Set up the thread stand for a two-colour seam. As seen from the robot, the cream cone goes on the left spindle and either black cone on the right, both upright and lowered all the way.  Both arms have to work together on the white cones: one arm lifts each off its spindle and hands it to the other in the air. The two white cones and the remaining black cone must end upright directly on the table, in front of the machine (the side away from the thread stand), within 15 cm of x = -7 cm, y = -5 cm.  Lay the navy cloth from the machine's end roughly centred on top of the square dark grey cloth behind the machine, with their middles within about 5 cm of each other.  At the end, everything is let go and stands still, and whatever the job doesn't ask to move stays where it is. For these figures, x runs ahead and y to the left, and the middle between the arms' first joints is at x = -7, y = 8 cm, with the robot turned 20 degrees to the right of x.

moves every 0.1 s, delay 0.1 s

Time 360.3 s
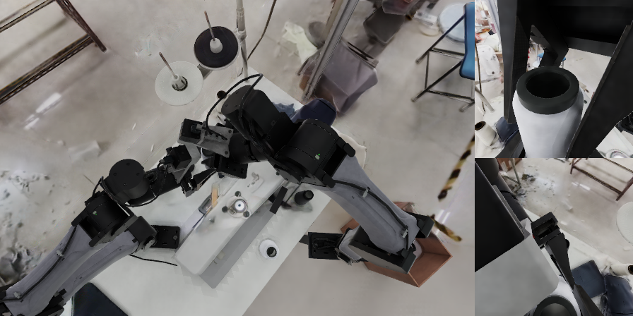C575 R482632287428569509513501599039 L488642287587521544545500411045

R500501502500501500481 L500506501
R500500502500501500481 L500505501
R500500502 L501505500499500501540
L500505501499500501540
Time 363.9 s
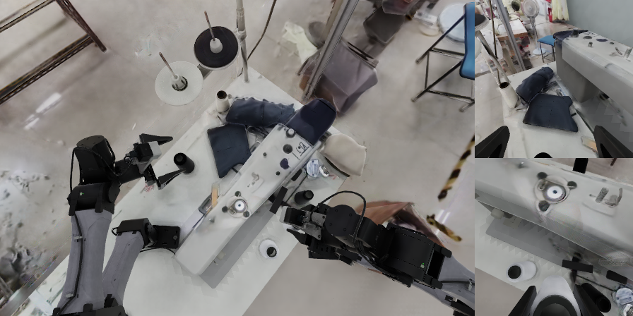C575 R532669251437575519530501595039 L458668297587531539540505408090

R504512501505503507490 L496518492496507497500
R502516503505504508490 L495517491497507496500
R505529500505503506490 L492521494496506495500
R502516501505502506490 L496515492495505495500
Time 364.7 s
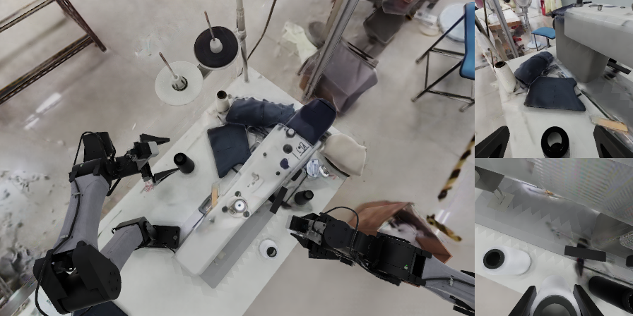C575 R537690249437574523533499594039 L451684300588535533534504406090

R495510504504502508490 L500500493497504493500
R493506505504501508490 L500496493497503493500
R493508504504501507490 L500496494496502493500
R494505504504501507490 L500494494496501492500
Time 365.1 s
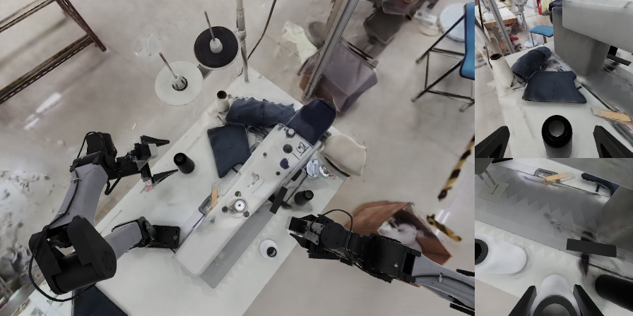C575 R538697249436574523534500594039 L450688300589535531531506405090

R493501505504501507490 L501493494495501492500
R493498505505501507490 L502491494494501492500
R493497505504501507490 L502490494494501492500
R493497505504500507490 L502490494494500491500
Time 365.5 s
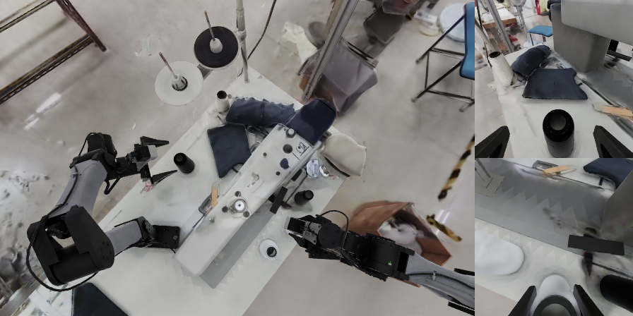C575 R538701249436574524534499594039 L449690300589534530530508405090

R494497505504500507490 L502491494493500491500
R494497504504500507490 L502491494493500491500
R493496503504499507490 L503490494492500491500
R493494502503499506490 L503489494492499491500
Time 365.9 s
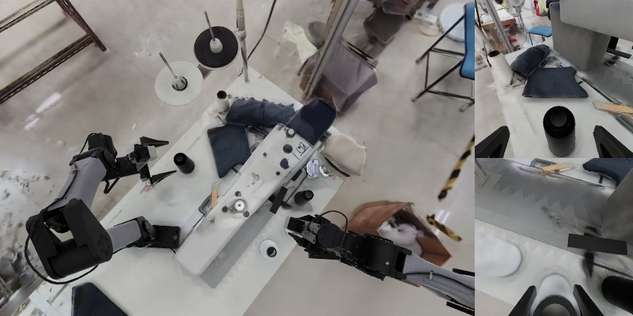C575 R537703250435572525535499594039 L448691300589534530529508405090

R494494502503499505490 L504487494492499491500
R495494502503499504490 L504487494492499491500
R496494502503499504490 L504487494492499491500
R496494502503499504490 L504487494492499491500
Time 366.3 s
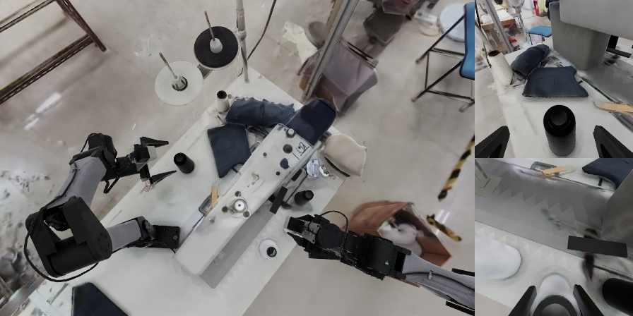C575 R537703250435572525535499594039 L448691300590533530528509405090

R496494502503500504490 L504489494492499492500
R496494502503500504490 L504492493492499494500
R497494502502500503490 L504495492492499495500
R498495502 L503497493493499497500
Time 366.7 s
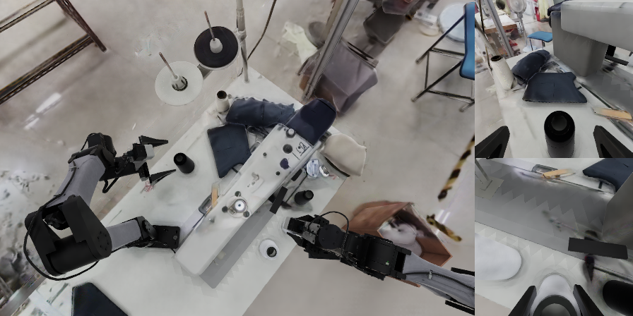C575 R536703250433570525534499594039 L448689300591529530529505405090

R499497502 L502498495495500498500
R499497501 L501499496496500499500
R499498502 L500500498
hold
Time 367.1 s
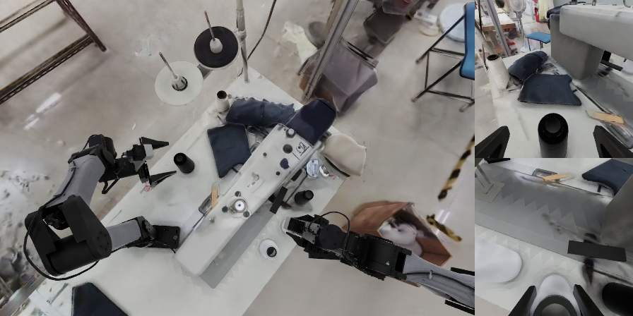C575 R536702250432569526534499594039 L449688299592529528530499405090

hold
hold
hold
hold
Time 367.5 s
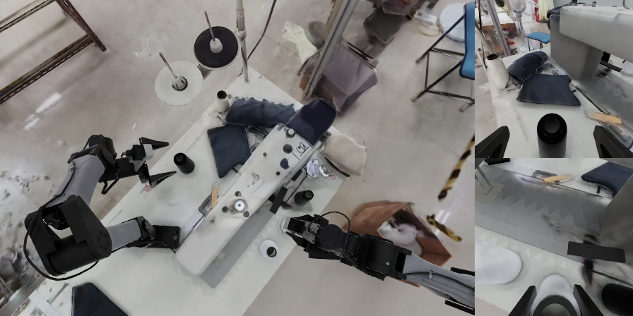C575 R536702250432569526535499594039 L449688299592529528530499405090

R500500500500499500529 L502508501
R500500499500499500529 L503514501
R500500498500499500521 L505521501
R500501497 L507527501
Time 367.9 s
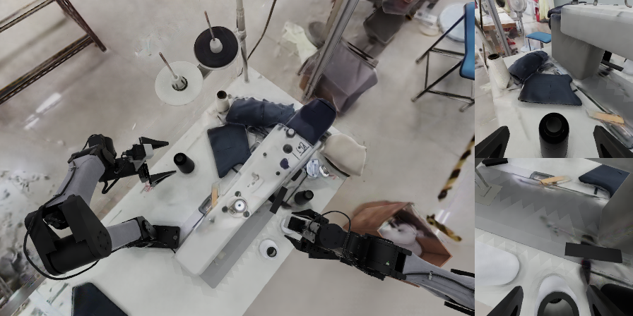C575 R536702251432568527536498593066 L449689299591529529530500405090

R502492497 L509529502
R504483497 L509528504
R506469496 L507524505
R508462495 L506520506503500501500
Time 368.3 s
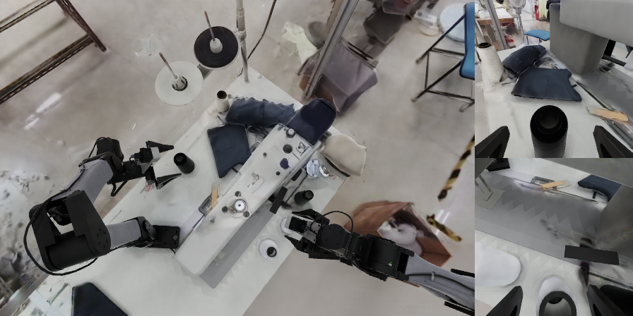C575 R535696251430565528535498593066 L451697298591529528530497405090

R510464494498499496500 L505517506503500501500
R511469494497499494519 L506516505
R511475494497499493519 L506515503
R510480494497499493509 L506514502
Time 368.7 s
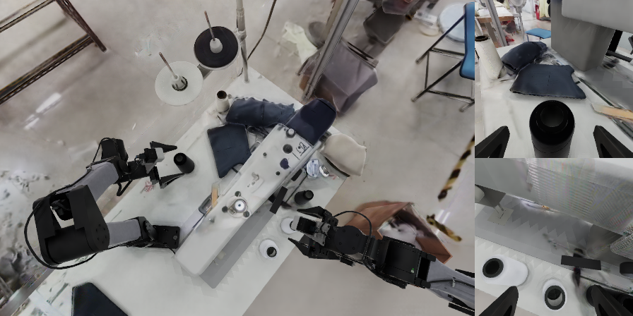C575 R536682251428564529535498593080 L452701300591529529530498405090

R509488495497499494500 L505511502
R508492495497499494507 L506512503
R507494495497500494507 L507513502
R506494496498499494500 L507513502
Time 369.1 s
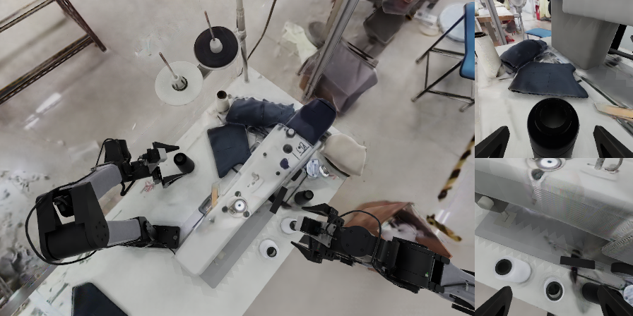C575 R537675250429565528535498594089 L453704300591529529531498405090

R506498496498500495500 L506513502
R507503498498501496500 L506512503503499502500
R507506498498501496500 L506512503503499502500
R506505499498502496500 L505509503503500502500
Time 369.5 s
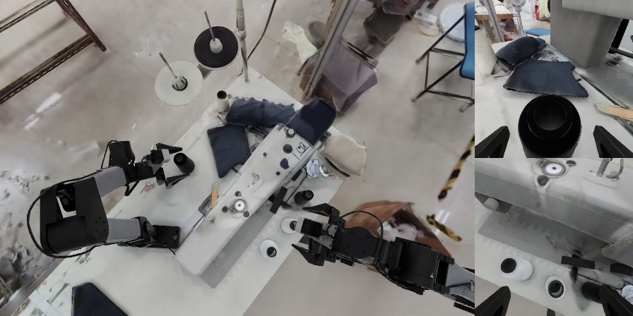C575 R537673250429566526533498594091 L455707300592528528530496405090

R506505499498502496500 L504508505503499502500
R506505499498502496500 L505509504503499503500
R505504500498502497500 L506509503503500503500
R503502500 L504508502502499503500
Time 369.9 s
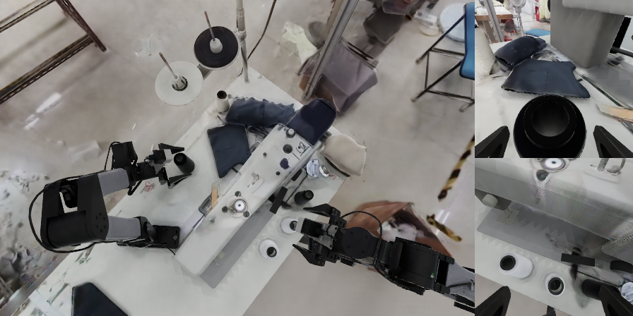C575 R538674249431567526534498594091 L456708301592527528530496405090

L502506503503499503500
L501505501502499503500
L501506501502499503500
L502506500502499503500
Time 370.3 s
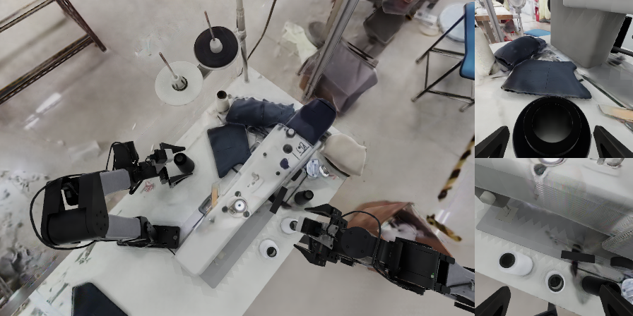C575 R538675249432569526535498594091 L457709301592527528530497405090

L502506500502499503500
L501504501502499503500
L500502503503499502500
L499500503
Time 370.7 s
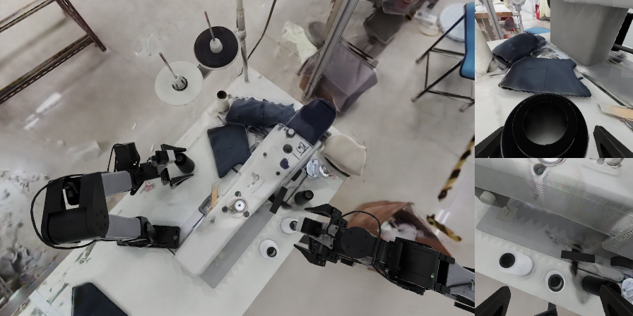C575 R538675249432569526535498594091 L457710301591529529531497405090

hold
hold
hold
hold
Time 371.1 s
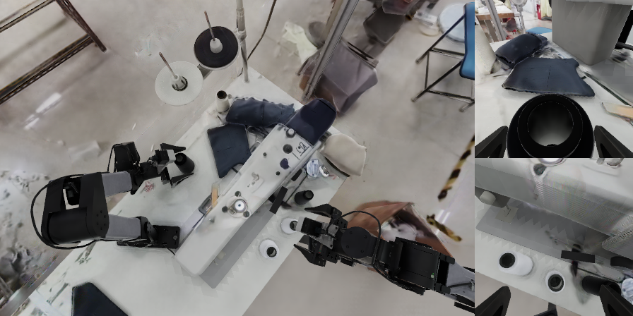C575 R538675249432569526535498594091 L457710302591529530532500405090

hold
L500500499499501500460
L500500499499501500460
L500500499499501500460
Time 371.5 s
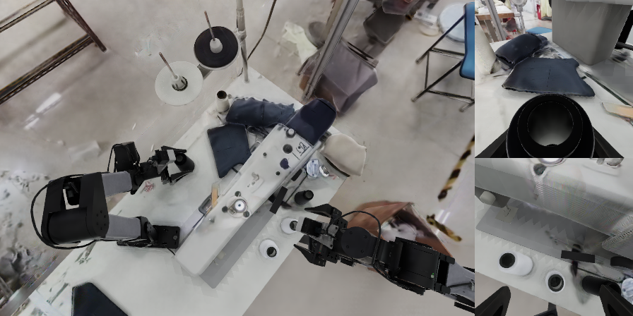C575 R538675249432569526535498594091 L457710302591529530532500405061

L500500500500501500480
L500500500500500500482
L500500500500500500482
L500500500500500500482
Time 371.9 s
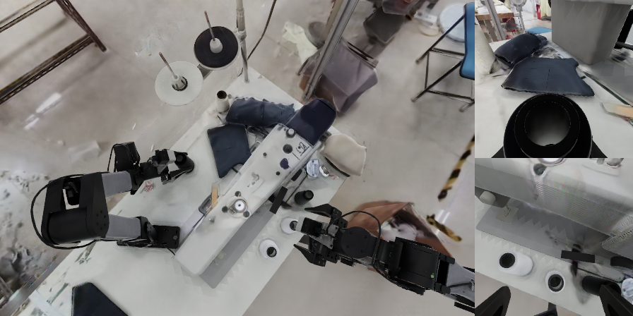C575 R538675249432569526535498594091 L457710301591529530531500405050

L500491500
L500482500
L504461503500497500490
L507442508502494500490
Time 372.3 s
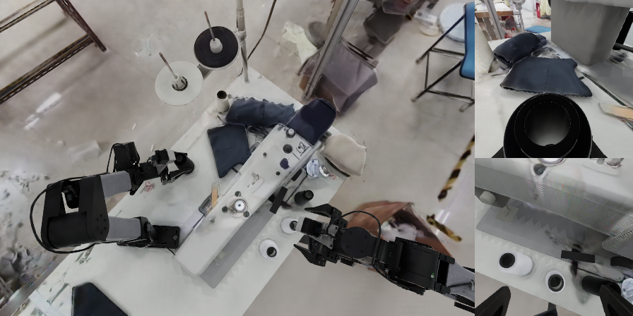C575 R538675249432569526535498594091 L457707301591530530532499405050

L511430512501490499490
L513429515497486498490
L512430519494483497490
L511429522493480497490
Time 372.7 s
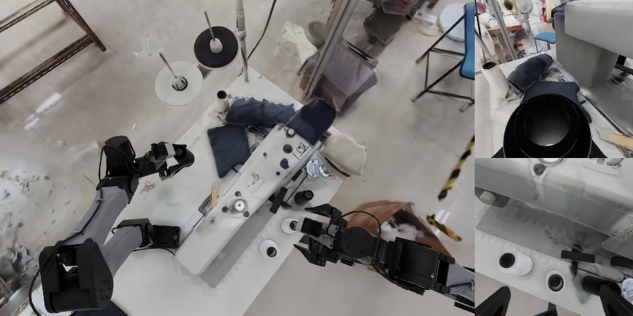C575 R538675249432569526535498594091 L463685303588529537537506407050

L508428525494478496490
L507427526495477496490
L505427528497476496490
L503425529499475496490
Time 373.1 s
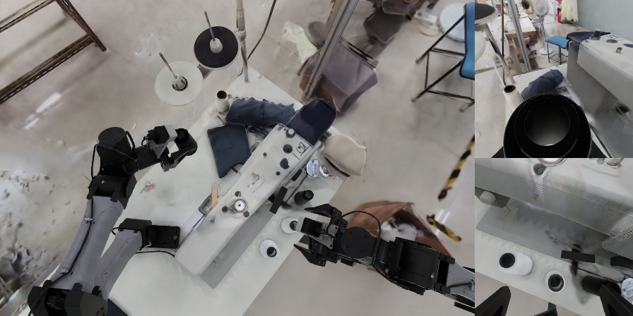C575 R538675249432569526535498594091 L467667308583530547549502413050

L501423531501474495490
L500421532503473494490
L499422535503472494490
L497423536504472493490
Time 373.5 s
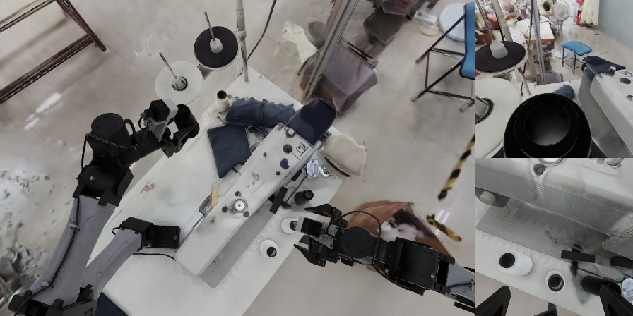C575 R538675249432569526535498594091 L471645315574530561563501422050

L494421538506471493490
L492419538508470492490
L490417539509470491490
L489416539510470490490
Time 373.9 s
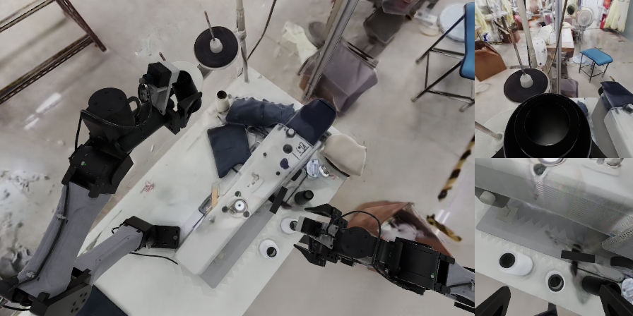C575 R538675249432569526535498594091 L475626325560528575577502437050

L487416540511469489490
L486416540512469488490
L488430540512472488490
L491443540511476489490
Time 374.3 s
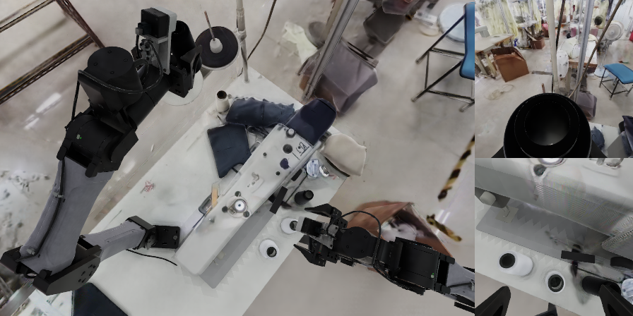C575 R538674249432569526535498594091 L476606337542522588590503456050

L493454537510479490490
L493462525509484490490
L495467520509487490490
L496469517509489490490
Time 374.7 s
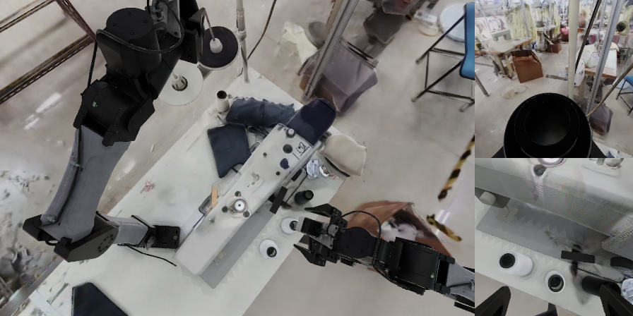C575 R538674249432569526535498594091 L478601350528521594595504470050

L499467518510491489490
L500470517510492490490
L499472514510493490490
L497470509510493490490
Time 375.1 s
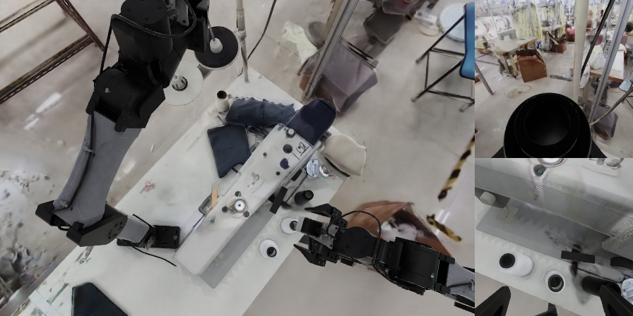C575 R538674249432569526535498594091 L480601355525520595596504474050

L496467507510494489490
L497468508510494489490
L498471508510494490490
L498473508510494490490
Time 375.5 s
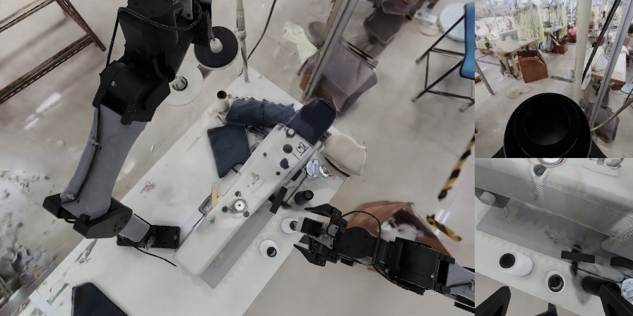C575 R538674249432569526535498594091 L481600358524519595597504475050

L497472507510494490490
L497470506510495490490
L495467503510495490490
L494465500511495489490
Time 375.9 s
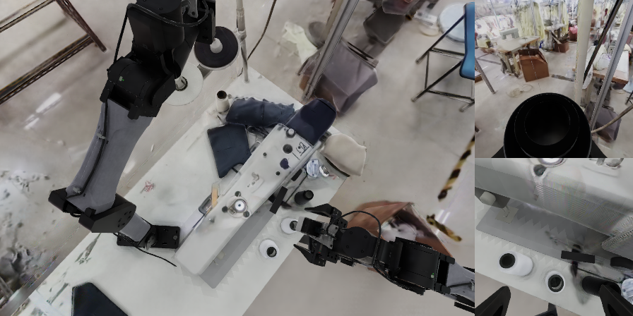C575 R538674249432569526535498594091 L482602360523520595597504476050

L493466499511495489490
L493468499510495490490
L493468499510495490490
L494468499510496490490
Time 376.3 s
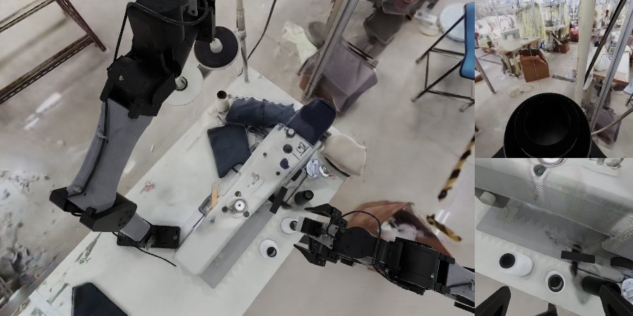C575 R538674249432569526535498594091 L481601360521519596598503478050

L496470499510497491490
L498474499509499493490
L499478499508500495490
L499483498506500496490
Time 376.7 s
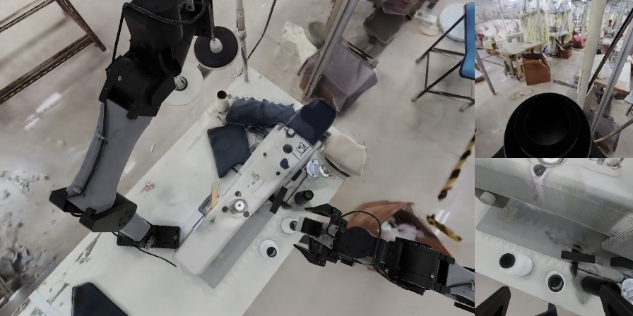C575 R538674249432569526535498594091 L481597361519514597598499481050

L499487498504500498490
L499492497
L499495497
L500499498
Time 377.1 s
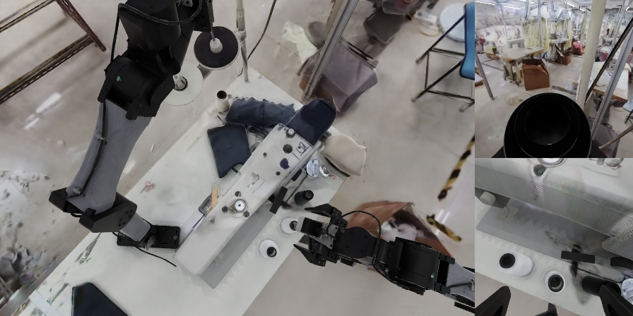C575 R538674249432569526535498594091 L480594361519510598598497481050

hold
hold
hold
hold
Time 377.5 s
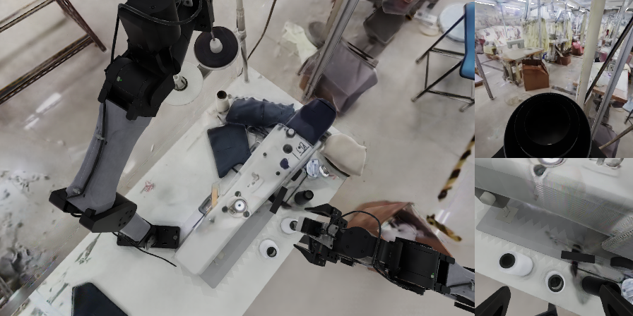C575 R538674249432569526535498594091 L481594361519509598598497481050

hold
hold
hold
hold
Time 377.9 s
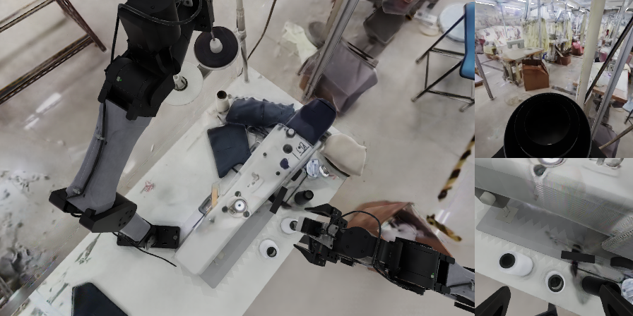C575 R538674249432569526535498594091 L481593361519509598598497481050

hold
hold
L500502500
R501498503500502500500 L501512501
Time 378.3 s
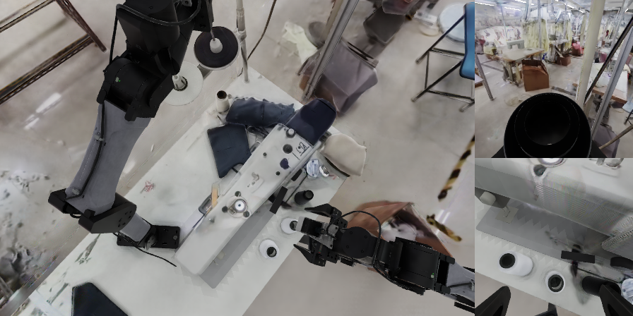C575 R538674249432569526535498594091 L480593360520509598598497481050

R501496507500505500500 L502521503500499501490
R501494510500508499500 L503535506499497501490
R501494513500510499500 L505540510499494500490
R502495513499510499500 L505536512500493499490
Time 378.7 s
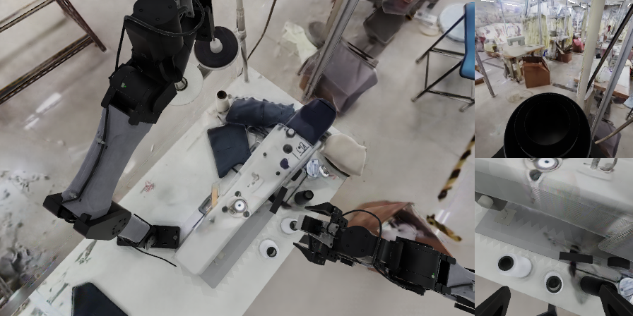C575 R538673251433569528538498593091 L481601360518512598598498482050

R504494516499513500500 L503535512501492497490
R504492519499515500500 L500534511502492496490
R504492517499515500500 L498529510502492495490
R505493520499516499500 L499529509502493494490
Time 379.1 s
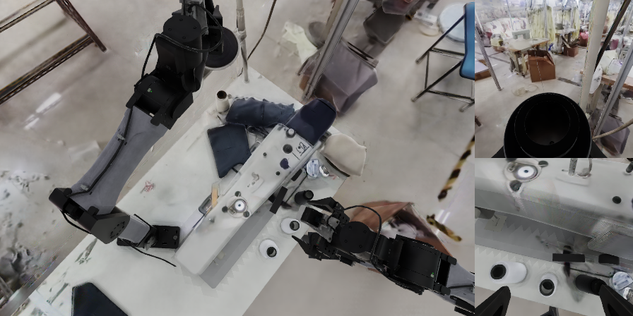C575 R538671255437569535547499588091 L482615363512516598599501487050

R506493522499518499500 L500530509503493494490
R506494520500516499500 L500528508502494495490
R506493521500517499500 L500532509502495495490
R507492523500519500500 L501533510502495495490
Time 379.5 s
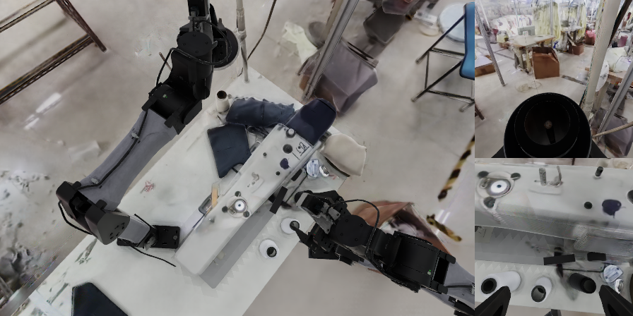C575 R539668260443570542559500581091 L483625364508517598600500492050

R508490527499522500500 L501535509502496496490
R509491528499523500500 L502533509501497496490
R509491529499524500500 L501526508500497497490
R509492528500524500500 L500522507499498498490
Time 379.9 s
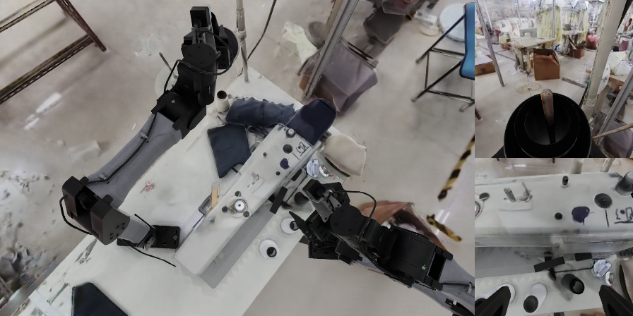C575 R540665267452571551573501568091 L483631365507514599600497494050

R510492528500524500500 L500519507499498499529
R511492529501524500500 L500520507498498500529
R512492529501524500500 L500519507498498500521
R512492529501524500500 L500522506496498501500
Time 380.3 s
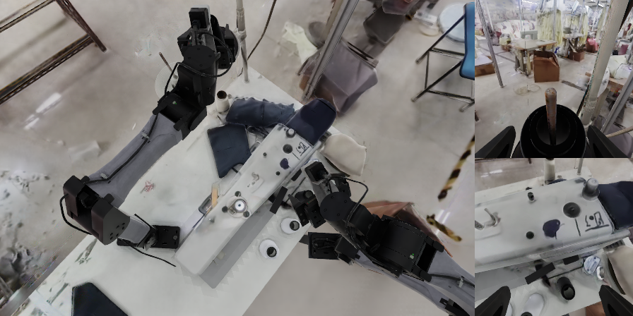C575 R541663276466573560587501549091 L483630365506511599600495495077

R512493529501524500500 L500523498496499501500
R513493528501524500500 L501521490496499501500
R513494526501523500500 L501516475497500502510
R513494523501521500500 L501501462499500500510
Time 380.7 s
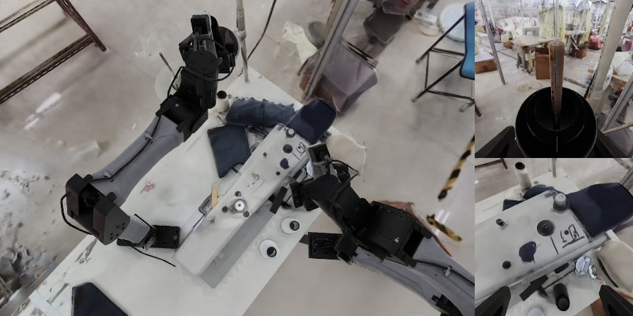C575 R542662285479574564596501530091 L483639364505516599600497496082

R513496519501518500500 L497488457502500498505
R514495518501518500500 L500484457503500497505
R514496519501518499500 L504493459502500499505
R513497517501517498500 L508503465500501500500
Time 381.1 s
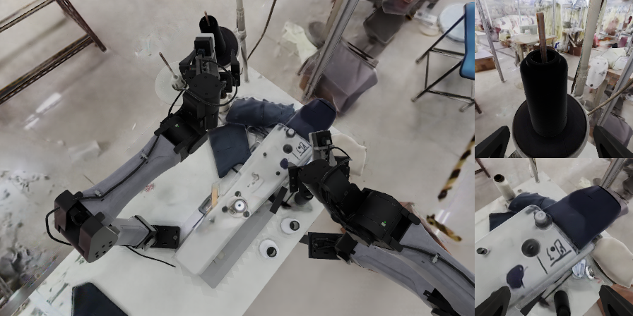C575 R543660291489574567599502514091 L485637350507514599600496493091

R514499516500517498500 L514514472499502501500
R515499515500517498500 L517518477499503501500
R517499516500517497500 L521519478500504501500
R517500515500517496500 L519524481499505501500
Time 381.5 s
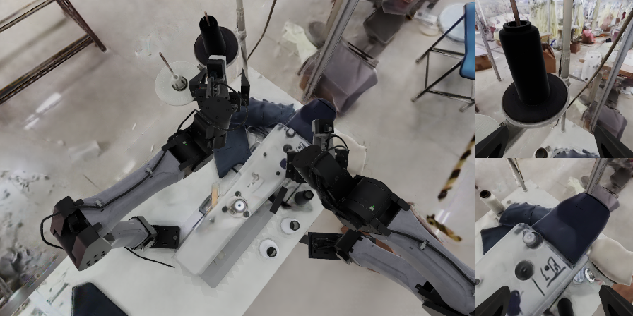C575 R543659297497574568600504500091 L492645341512517598599499489091

R518501514499517496500 L515529484499506501500
R518501513499517496500 L512534487499506501500
R519502513498518495500 L507538490499507501500
R519503512498518495500 L505539492499509500500
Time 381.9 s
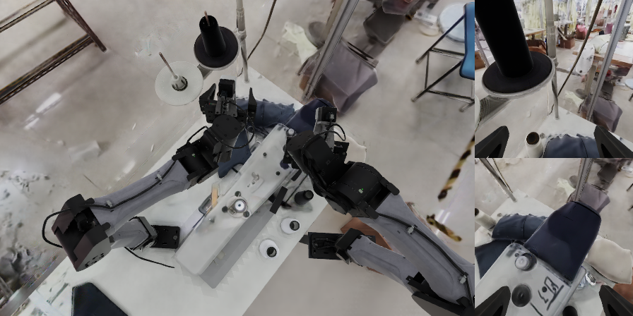C575 R544659304506573568599505486091 L495656336516519597599501484091

R520503512498517495500 L504540494498511500500
R521504511498517495500 L501540497498512500500
R521503511497517495500 L499539499498512500500
R520503511497517494500 L495540502498512501500
